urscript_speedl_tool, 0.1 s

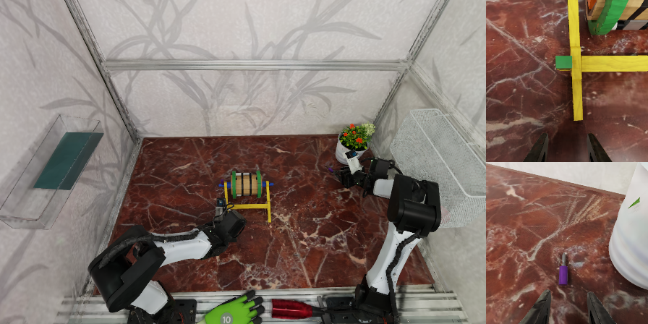R 420 851 643, -40 53 75, 88 0 47, 35. L -66 854 393, 0 77 64, 100 -2 2, 37. Camera 885, 0 78 63, 100 -1 0

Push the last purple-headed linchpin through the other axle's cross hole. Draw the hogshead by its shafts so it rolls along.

speedl(in_tool([0.008, 0.000, -0.001, 0.05, 0.04, -0.04]), a=5) # right
rq_move(159) # right
speedl(in_tool([-0.005, -0.001, 0.008, 0.00, 0.00, 0.00]), a=5) # left
rq_move(151) # left
